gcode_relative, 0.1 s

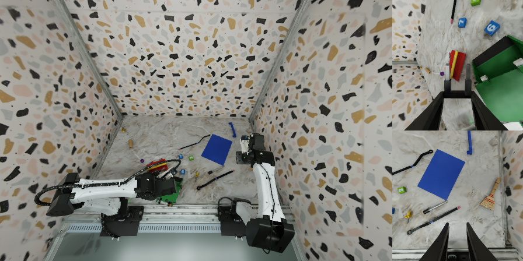R 244 -328 194, 48 1 -88, 1 -100 0, 30. L 156 127 135, 67 10 -73, -60 -51 -62, 47. Camera -133 -52 872, 64 -3 -76, 0 -100 4

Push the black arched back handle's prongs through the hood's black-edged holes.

T2 G91 G1 X-3.6 Y-3.8 Z1.8 A2.3 B-0.5 C-3.2 S2.5
